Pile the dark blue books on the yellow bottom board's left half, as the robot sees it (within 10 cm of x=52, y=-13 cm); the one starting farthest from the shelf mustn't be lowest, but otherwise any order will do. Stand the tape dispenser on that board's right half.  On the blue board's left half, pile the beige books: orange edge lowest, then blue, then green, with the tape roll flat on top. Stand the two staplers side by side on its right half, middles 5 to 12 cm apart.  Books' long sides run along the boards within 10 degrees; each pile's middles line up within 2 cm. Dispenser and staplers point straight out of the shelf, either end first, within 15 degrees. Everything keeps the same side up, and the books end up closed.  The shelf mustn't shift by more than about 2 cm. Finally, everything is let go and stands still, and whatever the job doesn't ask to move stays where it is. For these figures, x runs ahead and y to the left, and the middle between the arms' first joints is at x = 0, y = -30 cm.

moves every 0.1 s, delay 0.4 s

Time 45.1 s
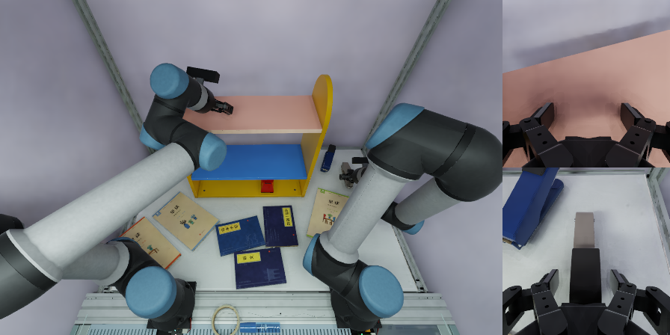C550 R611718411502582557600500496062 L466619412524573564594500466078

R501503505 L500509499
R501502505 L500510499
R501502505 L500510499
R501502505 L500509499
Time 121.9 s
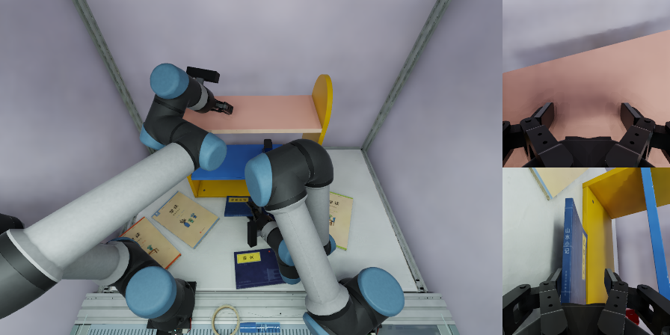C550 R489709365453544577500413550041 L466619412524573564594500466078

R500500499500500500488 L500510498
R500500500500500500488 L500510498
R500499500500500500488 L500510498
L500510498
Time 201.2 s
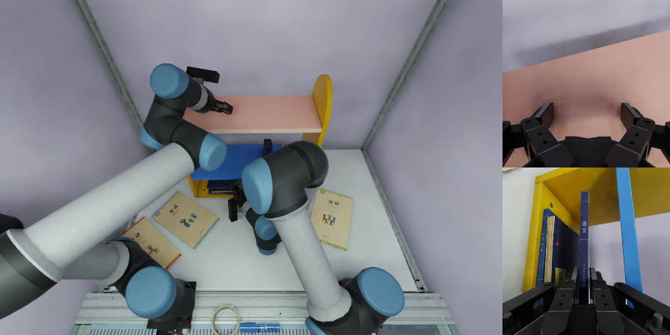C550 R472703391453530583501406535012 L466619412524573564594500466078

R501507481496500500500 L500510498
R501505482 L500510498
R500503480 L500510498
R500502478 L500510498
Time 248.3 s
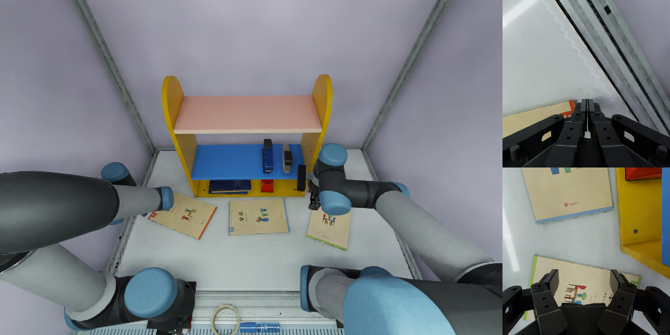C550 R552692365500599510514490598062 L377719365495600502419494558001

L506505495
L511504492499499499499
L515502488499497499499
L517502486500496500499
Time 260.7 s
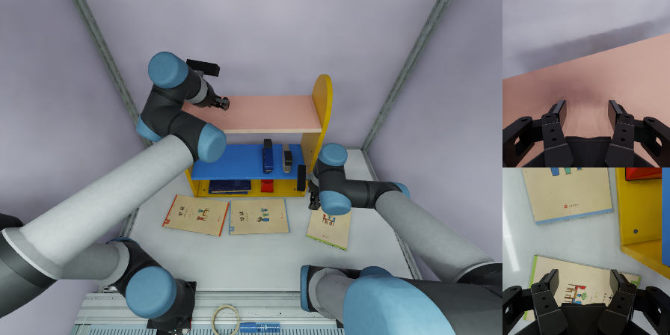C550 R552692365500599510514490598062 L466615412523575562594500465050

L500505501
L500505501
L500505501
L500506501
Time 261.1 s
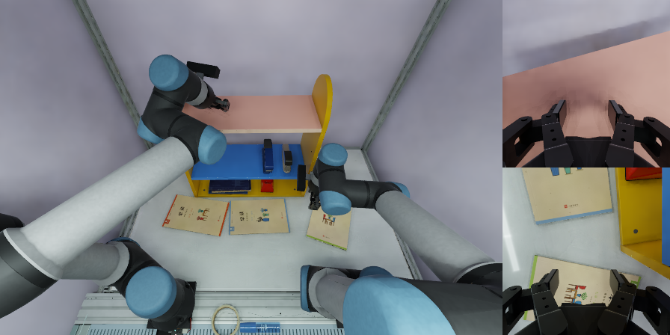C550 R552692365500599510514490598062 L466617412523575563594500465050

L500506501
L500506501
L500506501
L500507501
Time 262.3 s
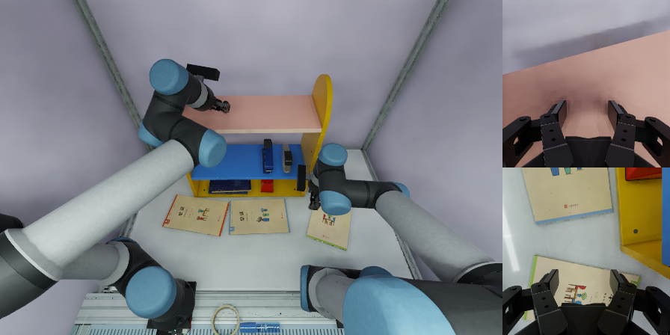C550 R552692365500599510514490598062 L466618412523574563594500466050

L500507501
R492502501 L500507501
R473505502498500499500 L500507501
R447511503496500498500 L500507501
R419518501495500497500 L500507501
R399524496495500495500 L500507501
R394528490496500495500 L500507501
R409525488497500495500 L500507501
R435519489498500496500 L500507501
R460512493 L500507501
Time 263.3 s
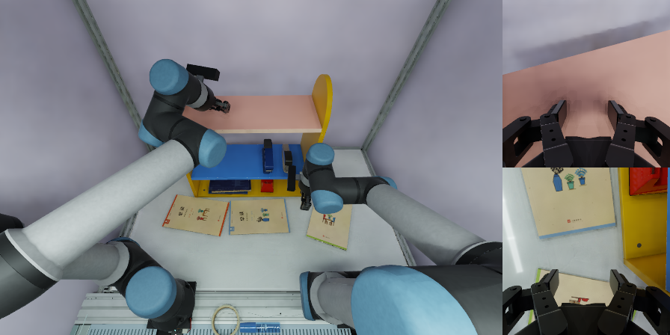C550 R538695365501600507514493599062 L466618412523574563594500466050

R478506496 L500507501
R489503499 L500507501
R495501500 L500507501
R498500501 L500507501
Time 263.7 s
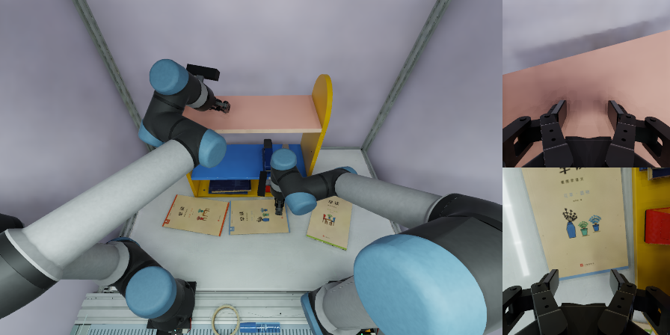C550 R518700362505600504514495599062 L466618412523574563594500466050

L500507501
L500507501
R501499501 L500507501
L500507501
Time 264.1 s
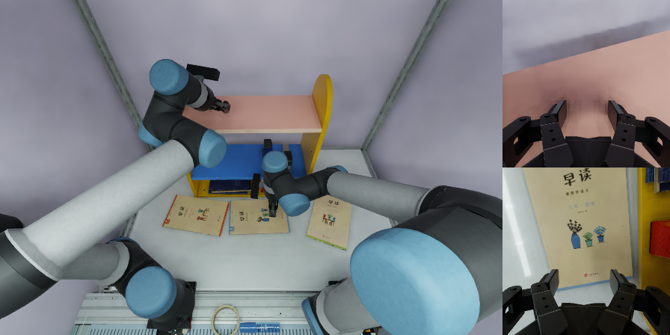C550 R515701362506600504514495599062 L466618412523574563594500466050

L500507501
L500507501
R488500503 L500507501
R453504508502500501500 L500507501
R403512509503500502500 L500507501
R350525500505500504500 L500507501
R367524497504500503500 L500507501
R398520493503500503500 L500507501
R384529477503500503500 L500507501
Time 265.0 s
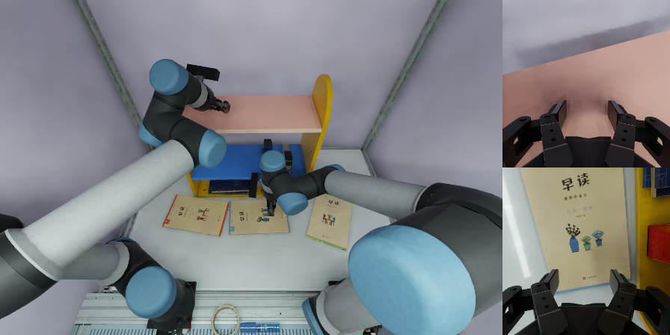C550 R510701364506600505514494599062 L466618412523574563594500466050

R374537463503499503500 L500507501
R394533466502499503500 L500507501
R406531464502499503500 L500507501
R439522473 L500507501
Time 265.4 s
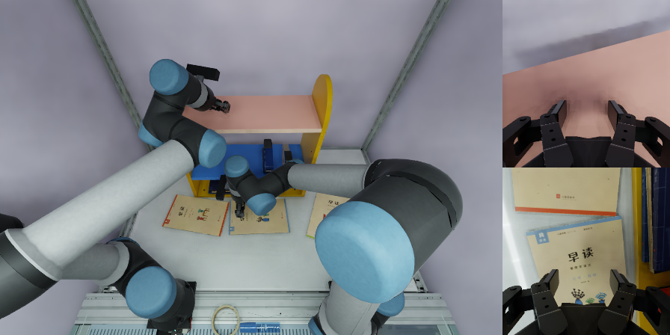C550 R479706364503600508514491599062 L466618412523574563594500466050

R462515481 L500507501
R480509488 L500507501
R490506493 L500507501
R495504496 L500507501
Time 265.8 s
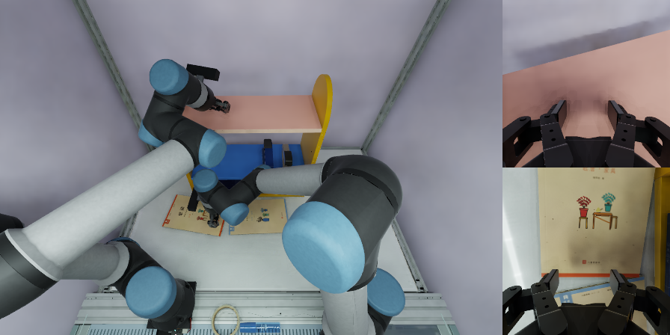C550 R454714356500599510514490599062 L466618412523574563594500466050

R497503497 L500507501
R499502498 L500507501
L500507501
L500507501
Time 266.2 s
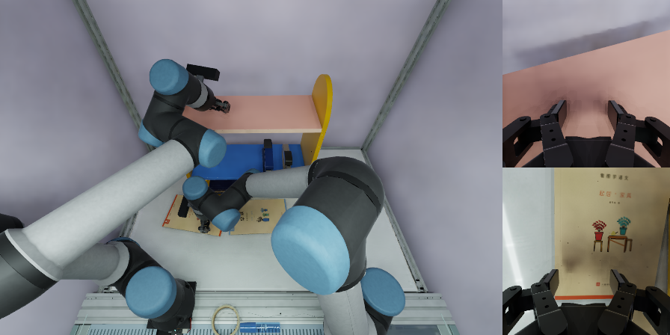C550 R450715354499599511514490598062 L466618412523574563594500466050

L500507501
L500507501
R500506500500500500522 L500507501
R500512500500500500522 L500507501
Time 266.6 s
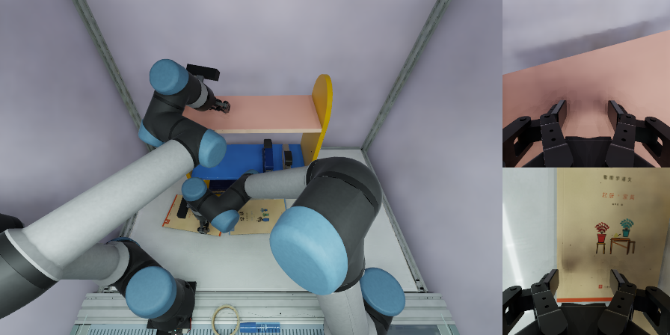C550 R449716353500599511514490598062 L466618412523574563594500466050

R500514500500500500522 L500507501
R501518499500500499522 L500507501
R501520499500500499514 L500507501
R502522498 L500507501
R502520498 L500507501
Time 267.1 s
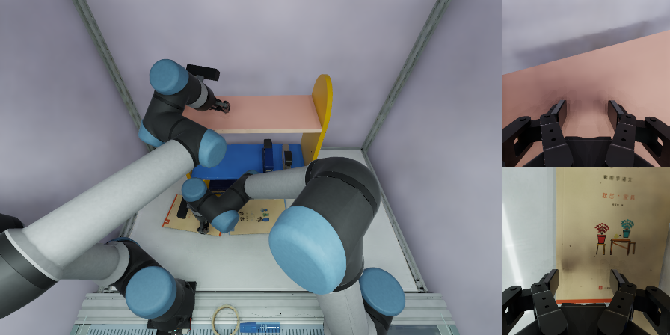C550 R449717354499599511514489598069 L466618412523574563594500466050

R502515501 L500507501
R503511504 L500507501
R503507508 L500507501
R503505511 L500507501
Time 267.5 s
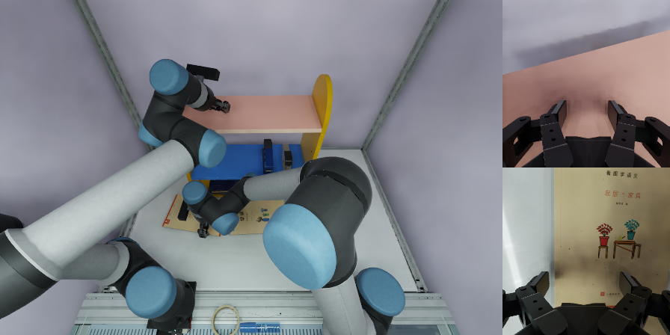C550 R449722354500599511514489598084 L466618412523574563594500466050

R502503512 L500507501
R504501511 L500507501
R505500510 L500507501
R507500508 L500507501
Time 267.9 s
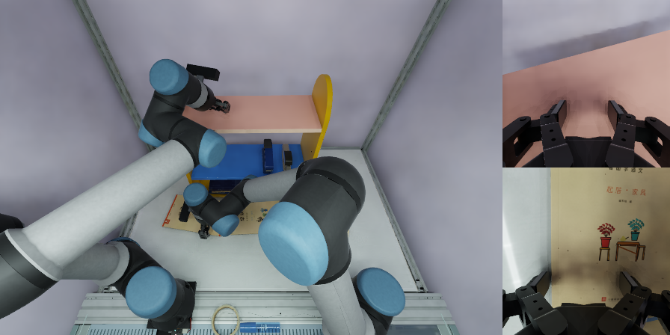C550 R449724355500599511514489598083 L466618412523574563594500466050

R508500507 L500507501
R509500506 L500507501
R509499505 L500507501
R509499505 L500507501
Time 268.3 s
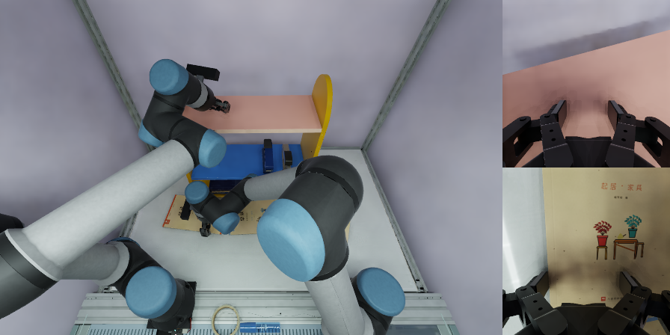C550 R450724357500599511514489598084 L466618412523574563594500466050

R509499504 L500507501
R508499504 L500507501
R508499503 L500507501
R507499503 L500507501
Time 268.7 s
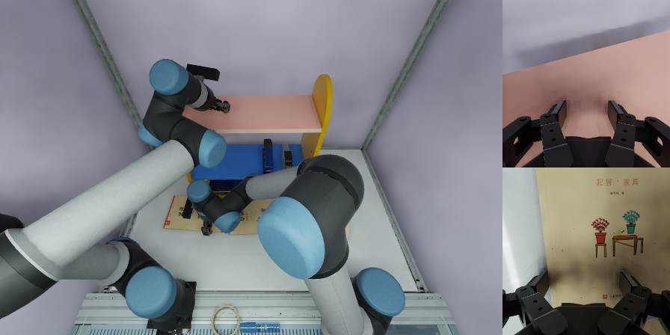C550 R451725358500599511513489599084 L466618412523574563594500466050

R507499503 L500507501
R507499503 L500507501
R507499503 L500507501
R507499503 L500507501
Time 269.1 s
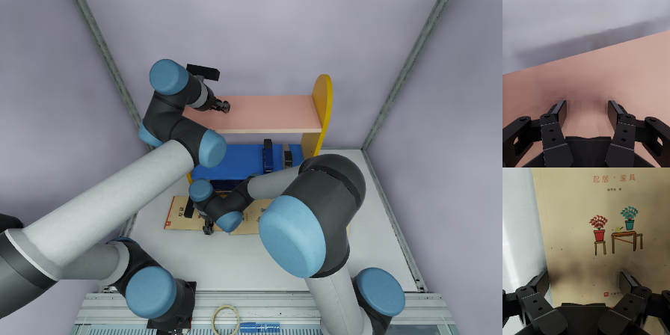C550 R452725358500599511513489599083 L466618412523574563594500466050

R507499502 L500507501
R507499502 L500507501
R506499502 L500507501
R505499503 L500507501
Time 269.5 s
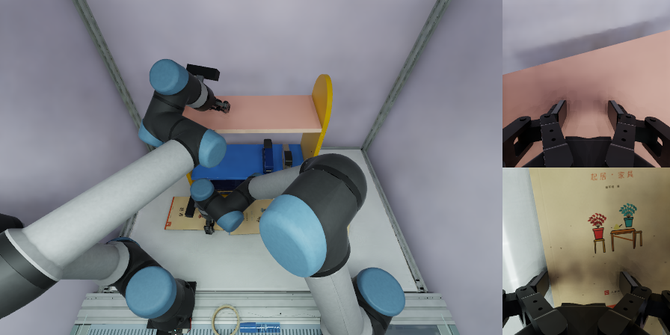C550 R453725359500599511513489599083 L466618412523574563594500466050

R504498503 L500507501
R504498503 L500507501
R504498503 L500507501
R503498502 L500507501
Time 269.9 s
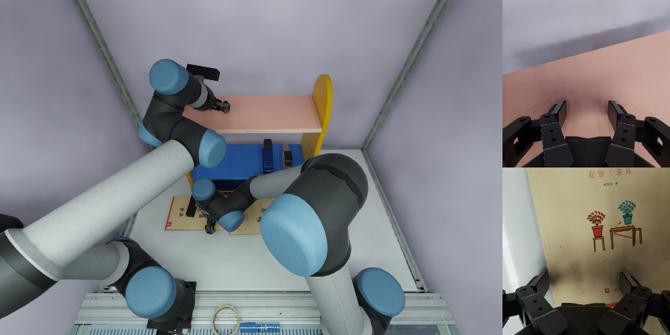C550 R454725359500599511514489599083 L466618412523574563594500466050

R503498502 L500507501
R503498502 L500507501
R503498502 L500507501
R503498502 L500507501
R503498502 L500507501
R503498502 L500507501
R503498503 L500507501
R503498504 L500507501
R503497505 L500507501
R503495505 L500507501
R503493505 L500507501
R503491505 L500507501
R502490505500501505500 L500507501
R501489506500500510500 L500507501
R501490506500499516500 L500507501
R501491505501499520500 L500507501
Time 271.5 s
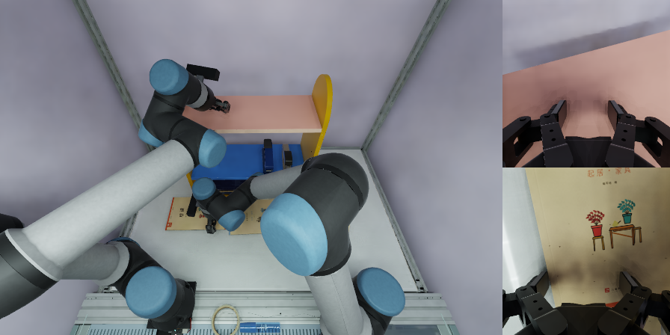C550 R455724359500599510513490599084 L466618412523574563594500466050

R501492505501498523500 L500507501
R500492505501498524500 L500507501
R499492505501497525500 L500507501
R499492505502496525500 L500507501
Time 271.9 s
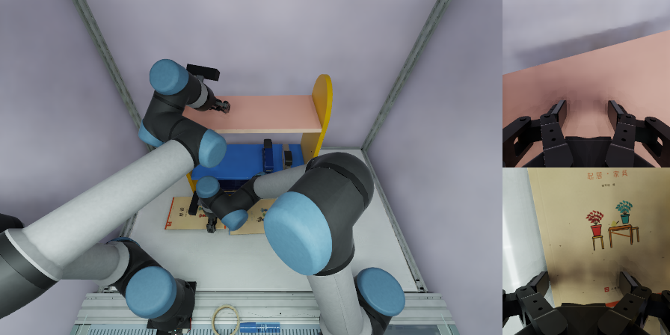C550 R455723360492599509513492599084 L466618412523574563594500466050

R497491505503494524500 L500507500
R495491505504493523500 L500507500
R493489505509490517500 L500507500
R492488505514489511500 L500507500
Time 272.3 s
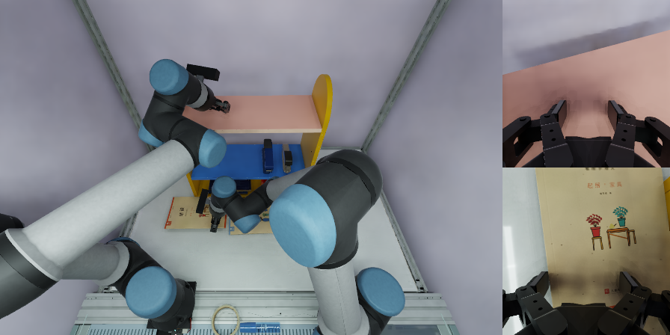C550 R454722360472596509512495599084 L466618412523574563594500466050

R493487504519490505500 L500507500
R495485503523492502500 L500507500
R497484502526495501500 L500507500
R499484501528497500500 L500507500
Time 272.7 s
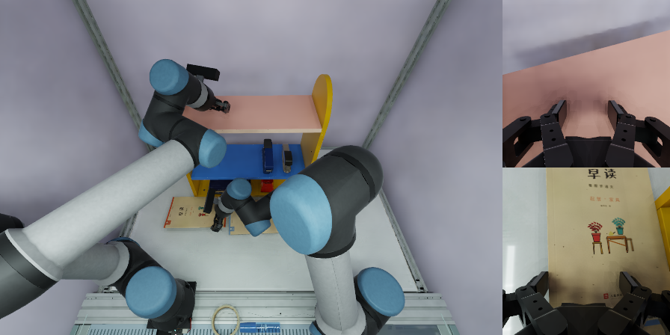C550 R452720360456589510507492599084 L466618412523574564594500466050

R500484500529499500500 L500507500
R501484499529500500500 L500507500
R501484498529500500500 L500507500
R501484497529500500500 L500507500
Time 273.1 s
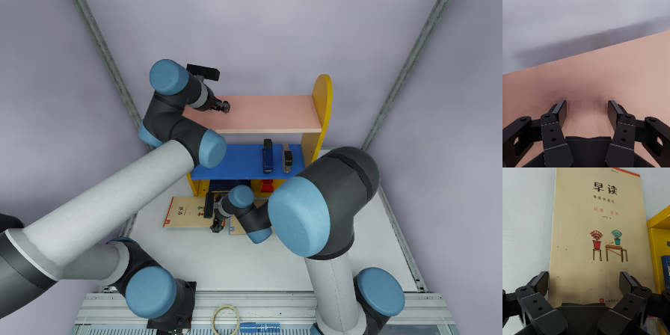C550 R451717360453585524500474596084 L466618412523574564594500466050

R501484497530500500500 L500507500
R502484496530500501500 L500507500
R502484496530501501500 L500507500
R502485495529501501500 L500507500
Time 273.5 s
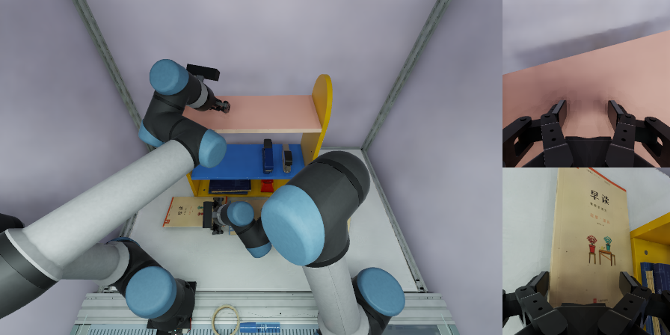C550 R451714360453577543500451587083 L466618412523574564594500466050

R502485496528501500500 L500507500
R502486496527500500500 L500507500
R502488498525500500500 L500507500
R501489500524500500500 L500507500
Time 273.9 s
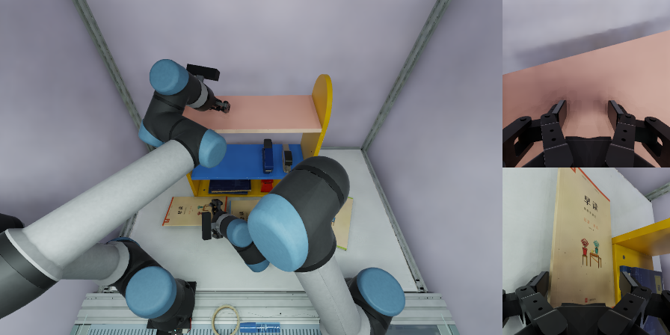C550 R451710359453564561500431572083 L466618412523574564594500466050

R503493500517500500500 L500507500
R505496501512500500500 L500507500
R507498501506500500500 L500507500
R507500501503500500500 L500507500
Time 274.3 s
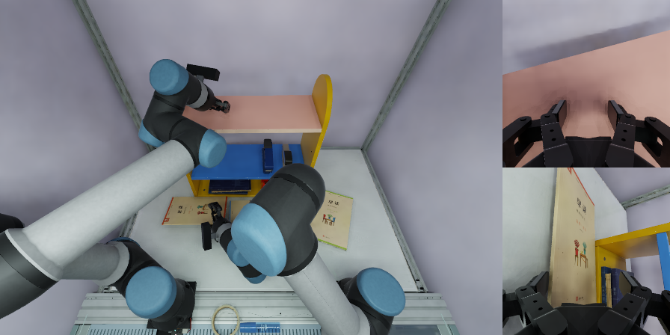C550 R451707358453549573500417556083 L466618412523574564594500466050

R507501501 L500507500
R507501500 L500507500
R507502500 L500507500
R507502500 L500507500
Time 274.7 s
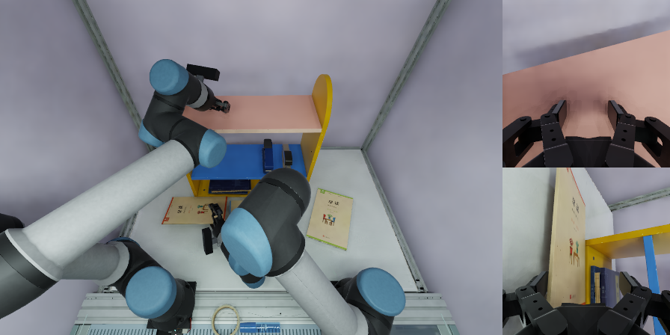C550 R452706359453542578500412547083 L466618412523574564594500466050

R506502500 L500507500
R506502501 L500507500
R506502501 L500507500
R506502501 L500507500
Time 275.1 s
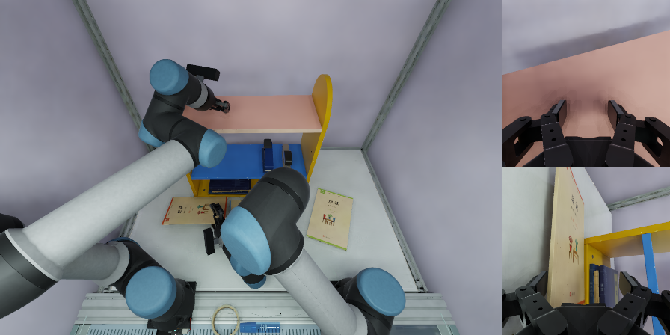C550 R453706359453541578500412547083 L466618412523574564594500466050

R505501501 L500507500
R504502500500500499483 L500507500
R503503500500500499483 L500507500
R503504499500500500483 L500507500
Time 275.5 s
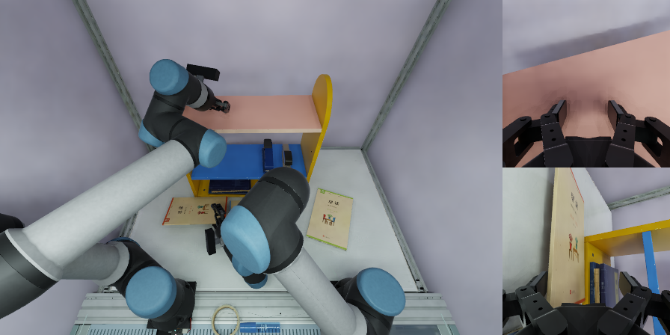C550 R454706359453541578500412547083 L466618412523574564594500466050

R502504499 L500507500
R502504499500500500491 L500507500
R502503499 L500507500
R502502499 L500507500
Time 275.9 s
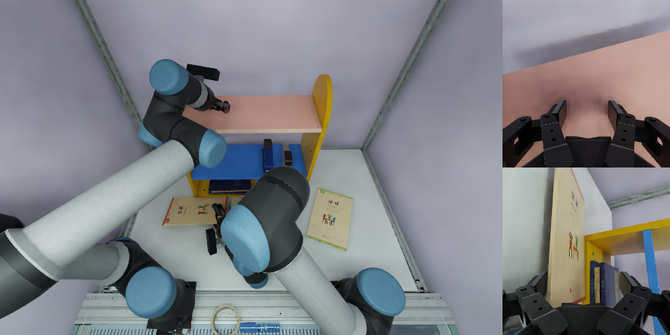C550 R455707359453541578500412547076 L466618412523574564594500466050

R501501499500500500460 L500507500
R501501499500500500460 L500507500
R501501499500500499460 L500507500
L500507500
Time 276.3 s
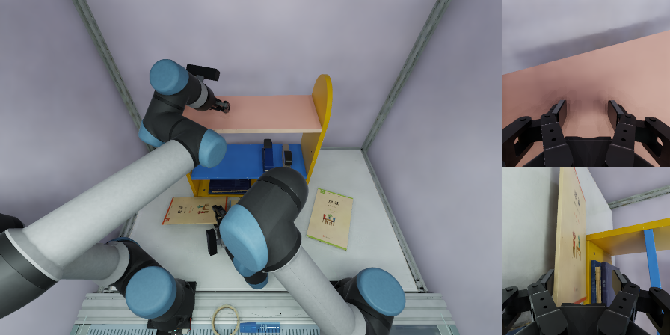C550 R455707358453541578500412547067 L466618412523574564594500466050

R501501500500500499460 L500507500
R500500500500500500460 L500507500
R500500500500500500469 L500507500
R500500500500500500473 L500507500
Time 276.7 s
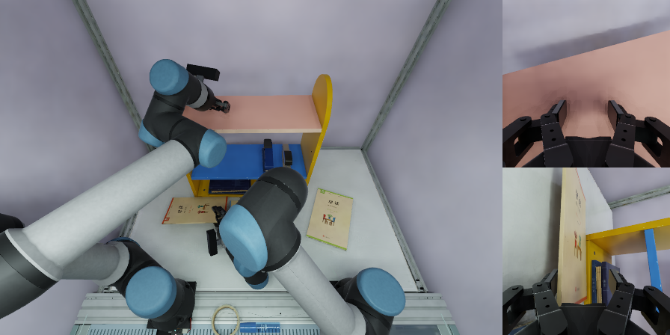C550 R455708358453541578500412547045 L466618412523574564594500466050

R500500500500500500477 L500507500
R500500500500500500488 L500507500
R500500500500500500493 L500507500
R500500500500500500493 L500507500
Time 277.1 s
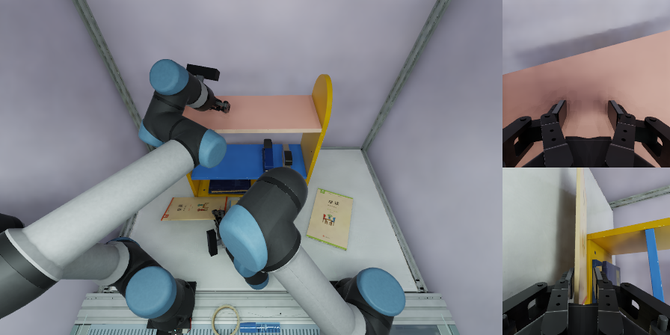C550 R455708358453541578500412547012 L466618412523574564594500466050

R500500500500500500493 L500507500
L500507500
L500507500
L500507500
L500507500
L500507500
L500507500
L500507500
L500507500
L500507500
L500507500
L500507500
L500507500
R500495495 L500507500
R500490490 L500507500
R510477489 L500507500
R520465489 L500507500
R534451491 L500507500
R544441493 L500507500
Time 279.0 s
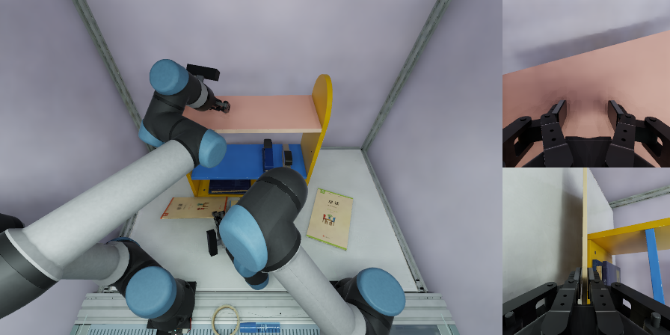C550 R456708358453542578500412547007 L466618412523574564594500466050

R552434494 L500507500
R557431495 L500507500
R545446496 L500507500
R546445496 L500507500
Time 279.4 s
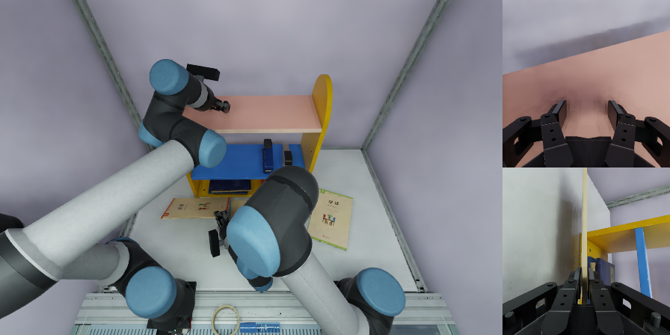C550 R461699355453542578499412547007 L466618412523574564594500466050

R547444496 L500507500
R551439496 L500507500
R556434495 L500507500
R544448496 L500507500
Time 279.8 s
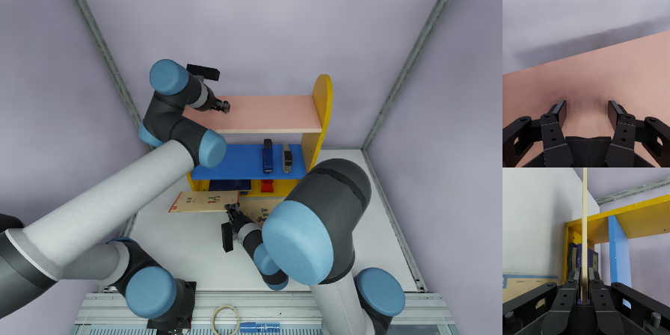C550 R473685354453542578499412547007 L466618412523574564594500466050

R531464497 L500507500
R518479497 L500507500
R509489498 L500507500
R504494499 L500507500
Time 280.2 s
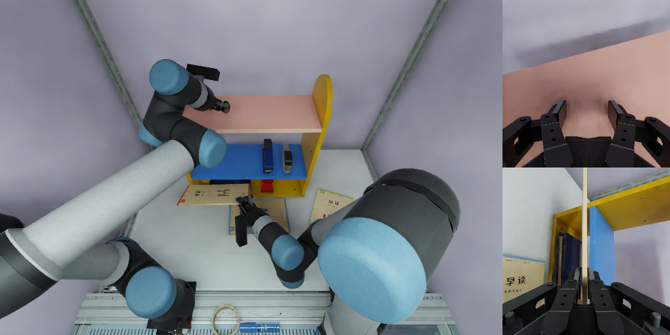C550 R485670353453542578499412547007 L466618412523574564594500466050

R502497500 L500507500
R501498500 L500507500
L500507500
L500507500
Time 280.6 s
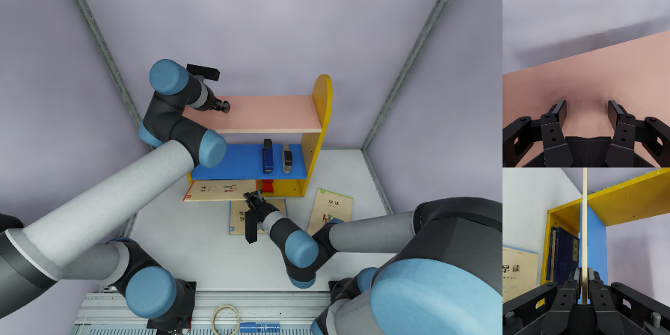C550 R489665353453542578500412547007 L466618412523574564594500466050

L500507500
L500507500
R499501506 L500507500
R499501512 L500507500
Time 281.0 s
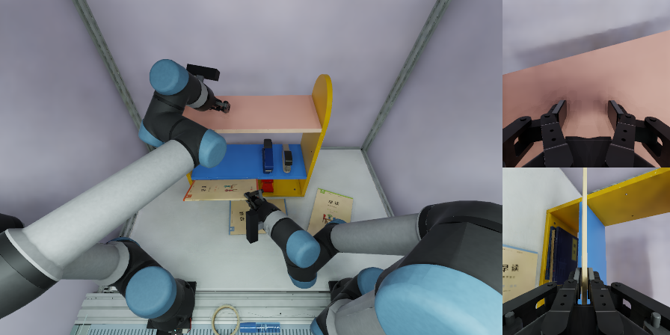C550 R490665353453541578500412547007 L466618412523574564594500466050

R499502518 L500507500
R499501522 L500507500
R499501525 L500507500
R500501526 L500507500
R500501526501500501493 L500507500
R500501527 L500507500
R499500521 L500507500
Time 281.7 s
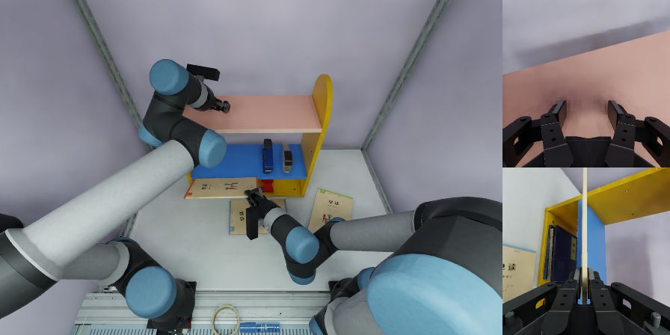C550 R490665357453542578500412547007 L466618412523574564594500466050

R499500521 L500507500
R499500522 L500507500
R499501524502500500493 L500507500
R499501525 L500507500
